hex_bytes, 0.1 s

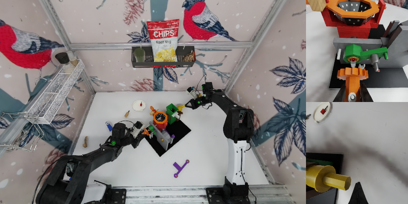R 238 721 580, -65 72 25, 66 37 66, 0. L -67 718 354, 70 50 52, 61 -4 -79, 20. Camera 798, -1 76 65, 100 1 0

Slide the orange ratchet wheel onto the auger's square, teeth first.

7FC7DE8118057FB80AFFF800800800800800800FFF
